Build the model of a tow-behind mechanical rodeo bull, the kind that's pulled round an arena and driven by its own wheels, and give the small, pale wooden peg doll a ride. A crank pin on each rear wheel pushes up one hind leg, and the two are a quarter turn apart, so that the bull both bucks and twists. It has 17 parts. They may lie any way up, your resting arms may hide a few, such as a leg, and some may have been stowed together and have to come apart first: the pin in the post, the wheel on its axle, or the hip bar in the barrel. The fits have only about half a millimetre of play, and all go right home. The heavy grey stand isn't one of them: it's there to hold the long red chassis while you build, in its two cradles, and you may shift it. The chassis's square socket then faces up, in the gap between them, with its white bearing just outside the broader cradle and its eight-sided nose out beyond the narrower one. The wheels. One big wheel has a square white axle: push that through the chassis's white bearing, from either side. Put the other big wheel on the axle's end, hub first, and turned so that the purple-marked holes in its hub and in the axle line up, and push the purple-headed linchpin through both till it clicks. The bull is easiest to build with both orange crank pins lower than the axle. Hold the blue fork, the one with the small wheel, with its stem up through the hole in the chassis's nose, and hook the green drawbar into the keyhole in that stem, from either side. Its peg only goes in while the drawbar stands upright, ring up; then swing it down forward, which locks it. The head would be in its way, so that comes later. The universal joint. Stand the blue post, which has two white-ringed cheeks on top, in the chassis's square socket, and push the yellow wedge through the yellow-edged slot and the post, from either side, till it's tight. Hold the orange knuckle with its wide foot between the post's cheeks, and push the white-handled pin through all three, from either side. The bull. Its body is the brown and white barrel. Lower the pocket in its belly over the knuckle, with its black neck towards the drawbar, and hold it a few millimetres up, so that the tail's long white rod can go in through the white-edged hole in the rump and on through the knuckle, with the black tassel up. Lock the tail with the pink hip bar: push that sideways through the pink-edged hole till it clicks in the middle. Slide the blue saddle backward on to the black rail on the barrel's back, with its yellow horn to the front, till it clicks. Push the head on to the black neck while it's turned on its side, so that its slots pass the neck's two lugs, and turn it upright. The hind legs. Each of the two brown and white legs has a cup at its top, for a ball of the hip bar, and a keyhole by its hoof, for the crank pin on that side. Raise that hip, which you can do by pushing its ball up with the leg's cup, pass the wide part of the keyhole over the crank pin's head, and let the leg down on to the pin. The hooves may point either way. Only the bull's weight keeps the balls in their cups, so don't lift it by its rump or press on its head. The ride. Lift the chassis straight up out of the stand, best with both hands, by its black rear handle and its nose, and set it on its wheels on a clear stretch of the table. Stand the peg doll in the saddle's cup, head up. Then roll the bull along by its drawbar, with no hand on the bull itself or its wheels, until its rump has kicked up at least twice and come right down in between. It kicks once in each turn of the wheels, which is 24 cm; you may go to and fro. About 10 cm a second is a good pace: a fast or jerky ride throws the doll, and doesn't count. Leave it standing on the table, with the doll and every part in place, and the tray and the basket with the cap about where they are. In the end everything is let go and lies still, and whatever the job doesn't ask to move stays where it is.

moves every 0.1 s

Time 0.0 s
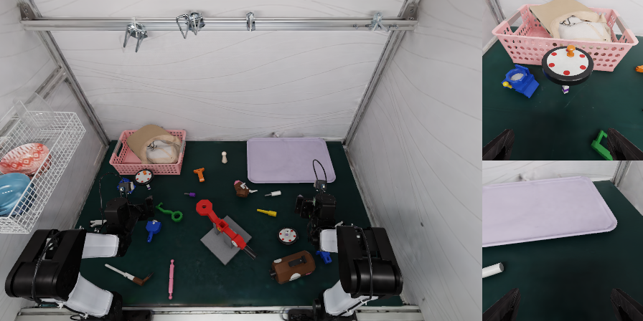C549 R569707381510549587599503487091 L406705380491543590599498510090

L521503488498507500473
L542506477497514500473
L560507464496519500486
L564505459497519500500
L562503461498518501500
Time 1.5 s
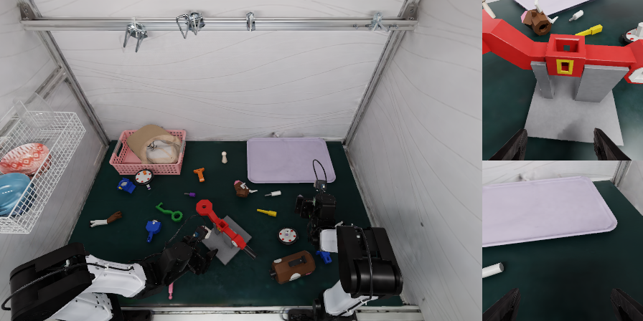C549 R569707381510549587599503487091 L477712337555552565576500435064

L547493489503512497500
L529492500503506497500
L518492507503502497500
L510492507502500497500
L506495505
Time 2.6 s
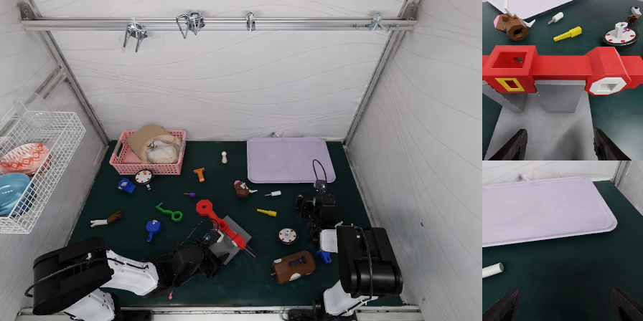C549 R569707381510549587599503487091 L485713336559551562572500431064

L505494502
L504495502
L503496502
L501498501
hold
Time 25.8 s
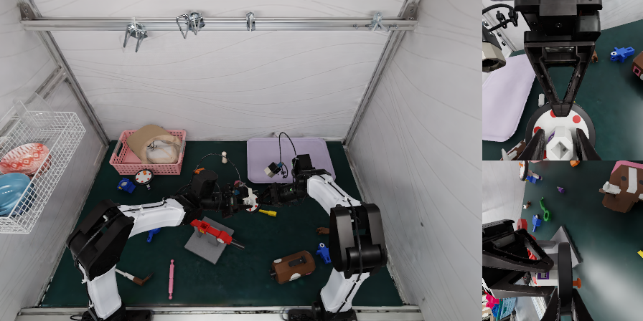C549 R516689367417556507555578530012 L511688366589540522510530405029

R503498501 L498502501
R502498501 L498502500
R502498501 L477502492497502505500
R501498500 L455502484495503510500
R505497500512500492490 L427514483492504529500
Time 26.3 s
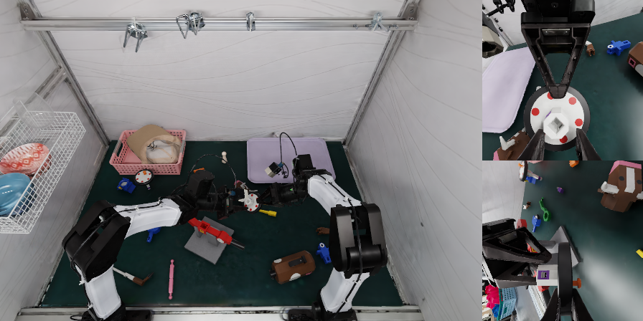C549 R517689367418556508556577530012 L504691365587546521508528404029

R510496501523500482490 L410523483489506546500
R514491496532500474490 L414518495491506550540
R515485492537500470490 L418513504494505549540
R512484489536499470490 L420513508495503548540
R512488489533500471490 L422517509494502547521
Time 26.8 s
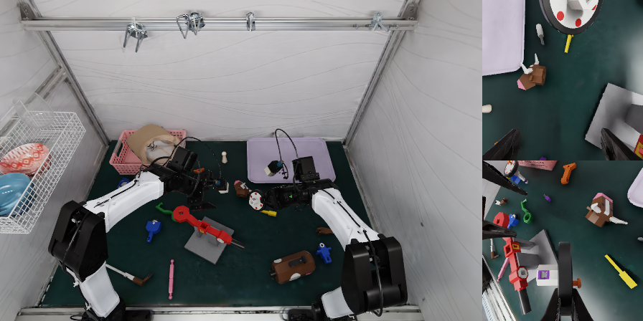C549 R520683364435569531572544554012 L478690373555581520494528404083

R514492491531501471490 L421518508493501547511
R516492492530502471490 L420513508494501547500
R515491493529502473490 L421507510495501546500
R513489494528502475490 L423503511495501545500
R505495493516501487490 L424501512495500545500
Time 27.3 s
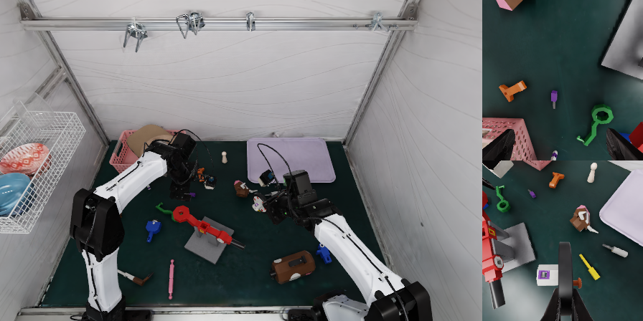C549 R521678357454572553577502564012 L455693384510597521483522404089

R498501492504499497490 L423500511495500545500
R499504497500500500490 L423498511494500545500
R500504499501501500490 L424496511494500545500
R501504500 L425494513495500545500
R501504500 L426492513495500545500
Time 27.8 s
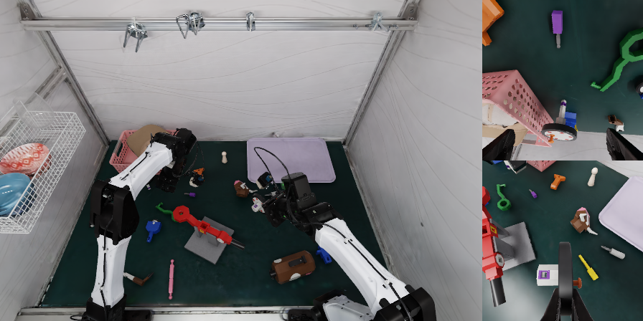C549 R520678356454571554576500565012 L433695395465591521476513404089

R501504500 L427490514495499545500
R501504500 L428488515495499546500
R501504500 L439492513496499536500
R502503501 L452497510497500527500
R502500502 L472498504497500513500
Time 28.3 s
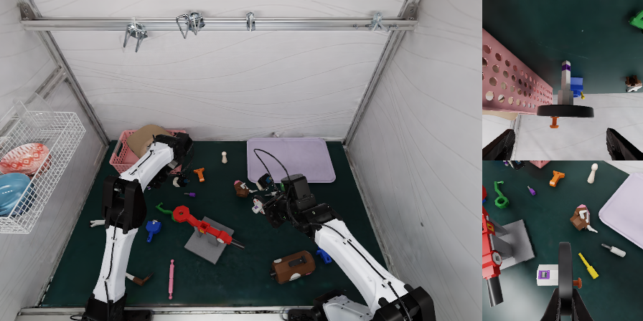C549 R521679356455572554576499565012 L414698403433572520476505403089

R501497502 L487501500498500504500
R500497501 L493501494496500503500
R500497500 L492500490494500504500
R500498499 L492498489494500504500
L492498489494500504500
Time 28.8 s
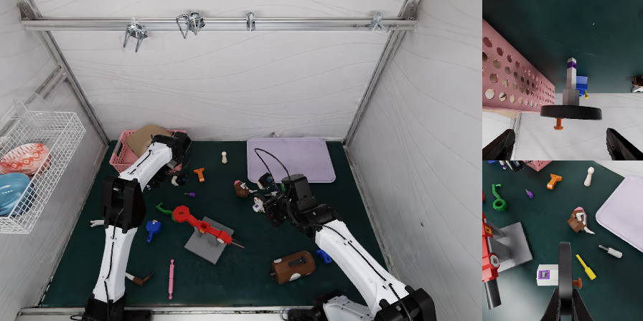C549 R521678357456570556577498563012 L413698405433571521476506403089

L492498489494500504500
L492497490494500504500
L492497490494500504500
L493497490495500504500
L493497492496500504500
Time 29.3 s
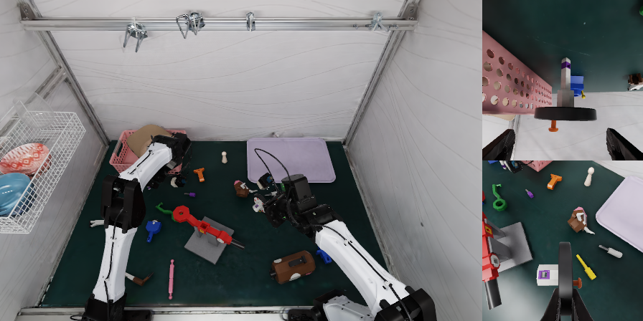C549 R521678357456570555577498564012 L412699404432571519476503403089

L495496495497500503500
L496495498
L498495500
L500495502
L501496502
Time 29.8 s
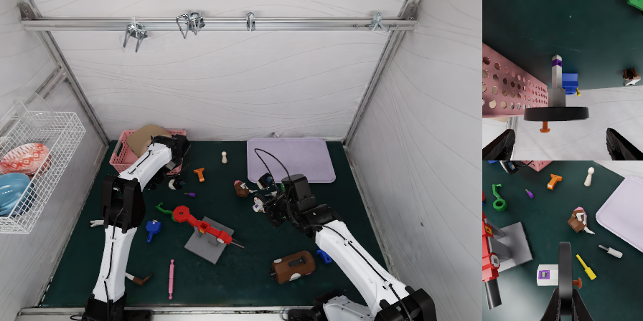C549 R521678357456570555577498564012 L410698402430570516476499403089

L501497502
L501497503
L502497502
L501497502
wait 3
L496507510504502498500
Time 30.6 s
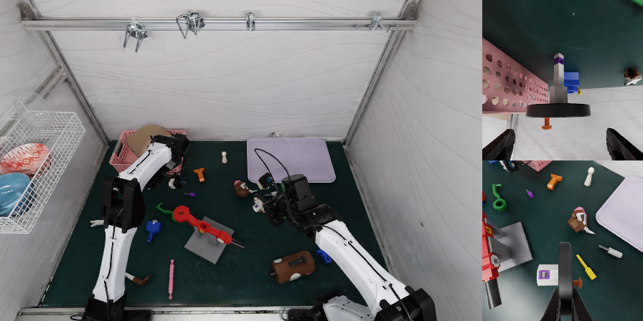C549 R521679357456571555577498564012 L410698402430570517476500403089

L491514520506504497500
L485519517505503498500
L480517513504501499500
L485511506502500499500
L491505502
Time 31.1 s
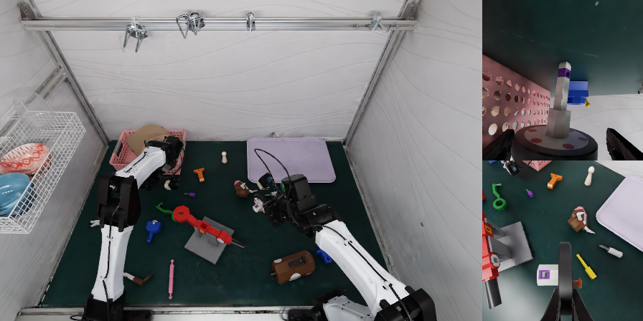C549 R521679357456571555577498564012 L404705406431570519475501403089

L497501500501500499500
L499500498
L499499498
L499499497
L499499497
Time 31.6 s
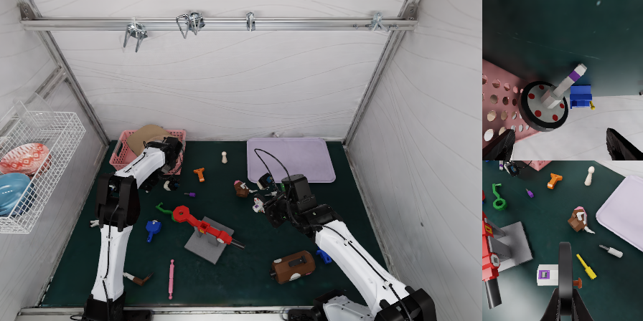C549 R521679357456571555577498564012 L403706405431570519475501403089

L499498498
L500496499501499499460
L500496499501499499460
L500496499501499499460
L500496499501500499460
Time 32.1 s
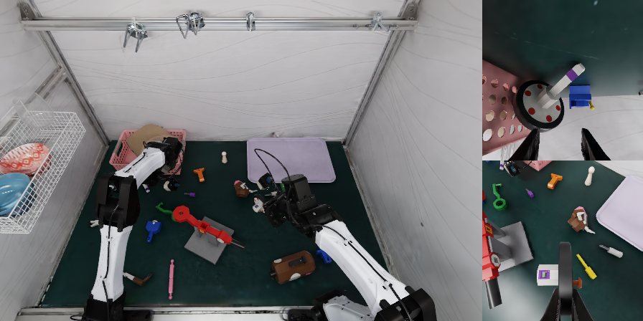C549 R521679357456571555577499564012 L403706405431570519475501403040

L500498499501500499461
L500501499500500499480
L501504500
L501505500
L501505500
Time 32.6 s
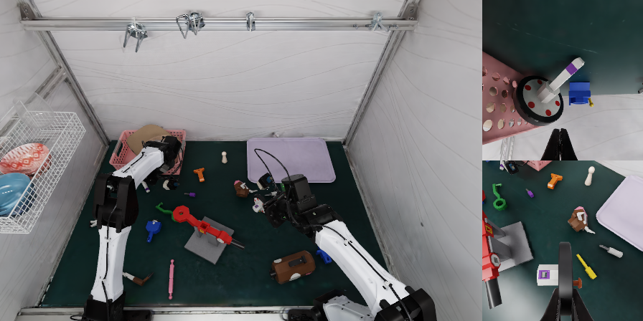C549 R521679357456571555577499564012 L403704405431570519475502403000

L501504500
L500504500
L500503500
L500503500
L500503500
L500503500
L500503500
L500503500
L500502500
L500502500
L500502500
L500502500
L500502500
L500502500499500500536
L500502500499500500536
L500502500499500500522
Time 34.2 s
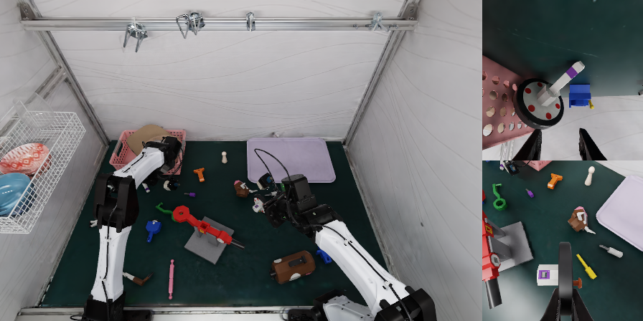C549 R521679357456571555577499564012 L403705405431570519475502403035

hold
L500498500
L500497500
L514485488501496496500
L527471477501492493500
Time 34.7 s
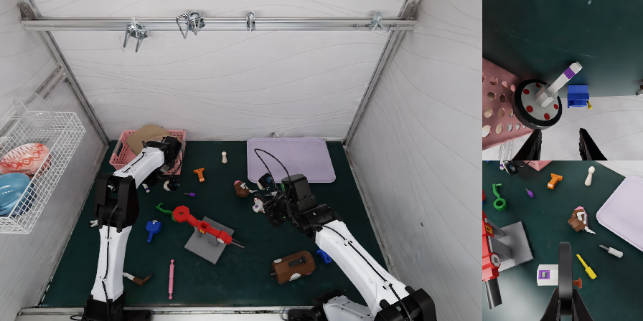C549 R521679357456571555577499564012 L404704404432571517477501403035

L521480496514486478500
L512494519528481465500
L498501518529479464500
L487496513526477468500
L492487511524479470500
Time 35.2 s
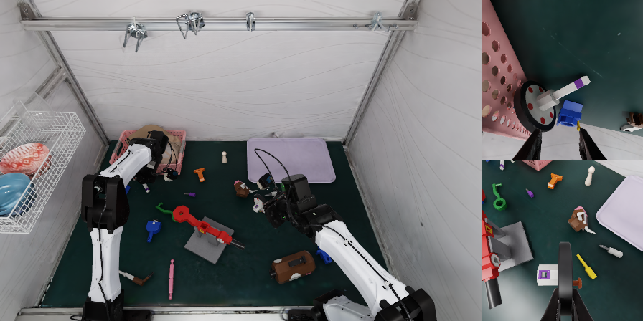C549 R521679357456571555577499564012 L402706404454587518505523403035

L501482513524482470500
L505479514524483470500
L504476515524483471500
L501474515525483471500
L499471515525483471500
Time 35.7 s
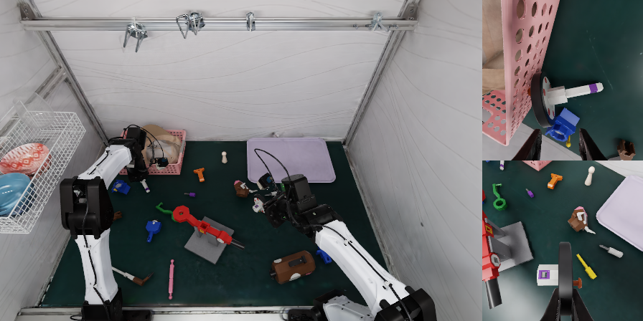C549 R521679357456571555577499564012 L399704405478593528537535414035

L499474512521487478500
L499477512517491485500
L501484510512496493500
L501491508508499498500
L501491505506500499500
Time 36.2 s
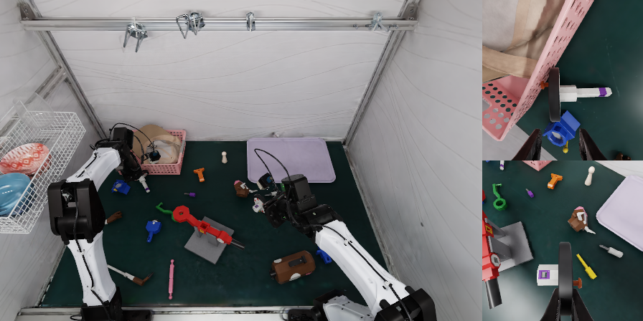C549 R521679357456571555577499564012 L397702407487593535550537422035

L502490504505500499500
L502490503505500499500
L502490503505500499500
L502490503505500499500
L502490503505500499500
L502490503505500499500
L502490503505500499500
L501488504505500499500
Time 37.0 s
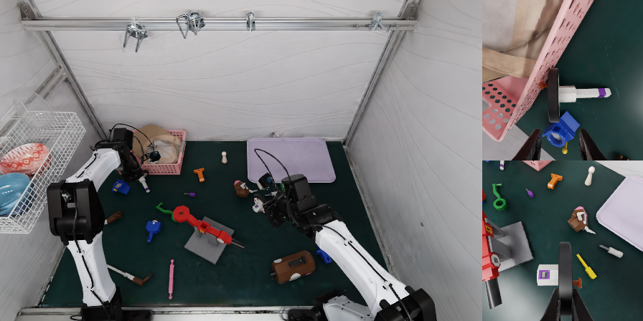C549 R521679357456571555577499564012 L397701407487592537550538422035

L501490504504500500500
L500495503
hold
L500502500
L500502499
L500502499
L500502499
L500502499
L500502499
L500502499
L500502499
L500502499
L498510507501499499500
L497519515502498499500
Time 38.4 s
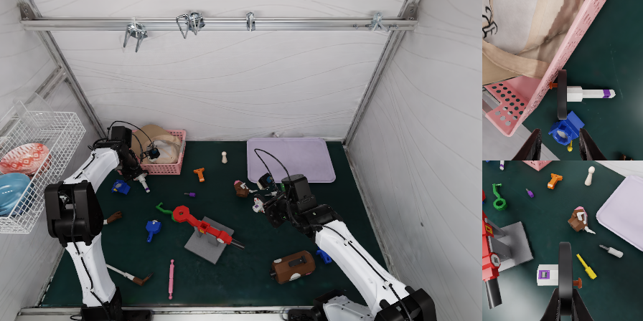C549 R521679357456571555577499564012 L397699408487590541550541424035

L496527519
L495536520500500500500
L495532514
L495522510500500500500
L496511508
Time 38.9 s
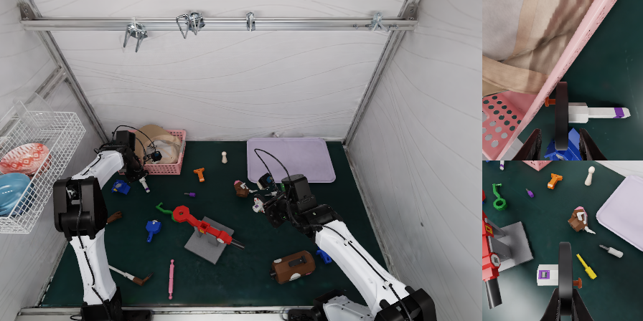C549 R521679357456571555577499564012 L396708412487591540551541425035

L497510505
L497511503498500500500
L498512501
L498512501
L498511501
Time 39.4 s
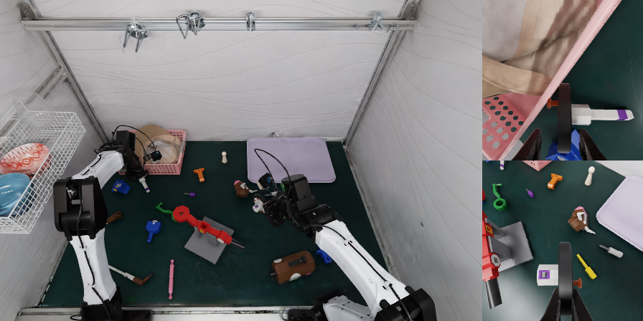C549 R521679357456571555577499564012 L396708413487590541551541425035

L498510501498500500465
L498510501498500500465
L498508501498500500486
L498507502499500500489
L498507501499500500489
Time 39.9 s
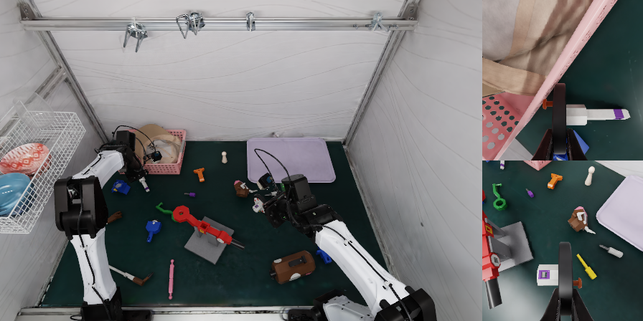C549 R521679357456571555577499564012 L396709413487591540552540424012

L498507501500500500489
L498506501
L498506501
L498506501
L498506501
L498506501
L498506501
L498506501
L499506501
L499506501
L498506501
L498506501
L498506501
L498506501
L502489483497498500490
L506471465494496500490
L501464451495474500490
L495455441498453501490
L494457447500449502490
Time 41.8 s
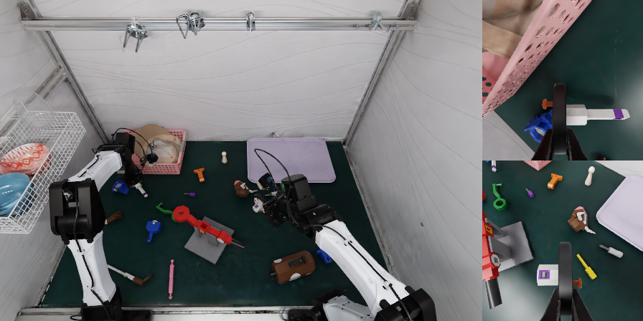C549 R521679357456571555577499564012 L395705402480593529569535437012

L498462457502454502490
L498469459502458502490
L497471457501459502490
L497469457502459503490
L498467457502459503490
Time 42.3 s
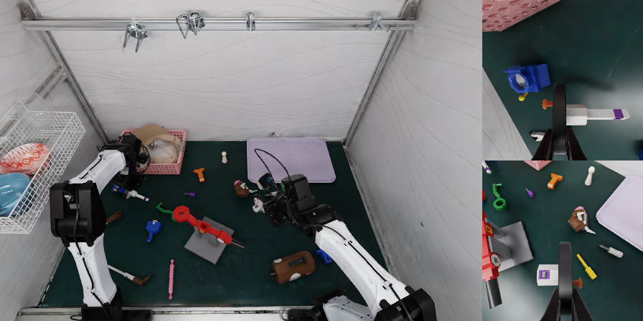C549 R521679357456571555577499564012 L394704390469594514590534472012

L498467458503460503490
L498467459503460504490
L499467460503460503490
L500468461503460503490
L499470461503460503490
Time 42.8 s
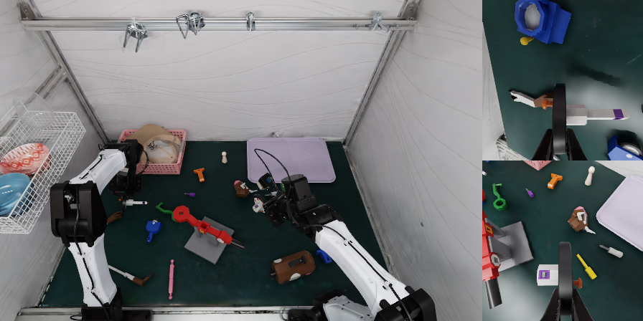C549 R521679357456571555577499564012 L394703379466594496592535516012

L499472459502459503490
L500475459501460502490
L500477458500460502490
L500480458500460501490
L501482456499460501490
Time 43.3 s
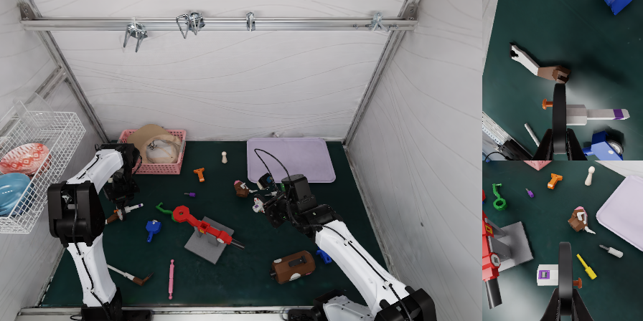C549 R521679357456571555577499564012 L393703368471594479571535561012

L502486455498460500490
L504487454498460500490
L504488457499460500490
L504490459499461500490
L502491468500472500490
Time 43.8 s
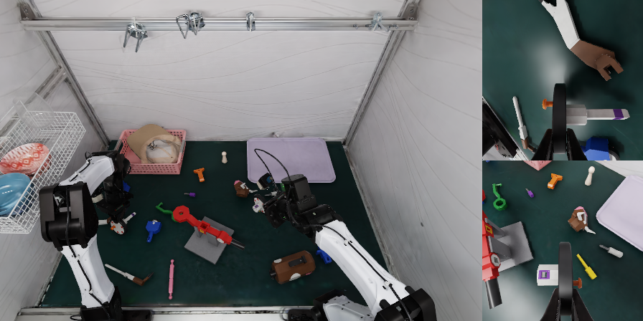C549 R521679357456571555577499564012 L393707358485593467539536585012

L500492477501483501490
L501495486502492501490
L501500490502496501490
L500503489500499501490
L500505488498501501490
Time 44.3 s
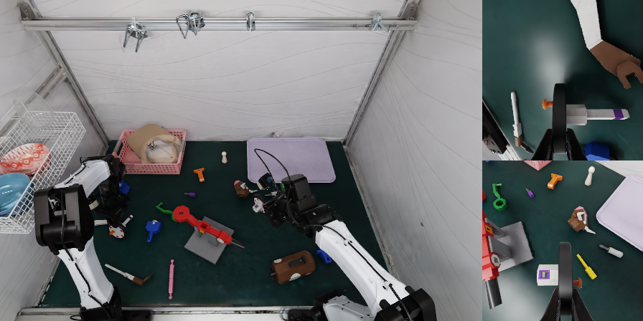C549 R521679357456571555577499564012 L392708355489594467527534590012

L500504487497501501490
L501504485495500500490
L501504485495500500490
L501504486495500500490
L501504486495500500490
L501504486495500500490
L501504486495500500490
L501504486495500500490
L501504486495500500490
L501504486495500500490
L501504486495500500490
L501504486495500500490
L501504486495500500490
L501504486495500500490
L501504486495500500490
L500504496500501499490
L499505507504501499490
L498504505503500499490
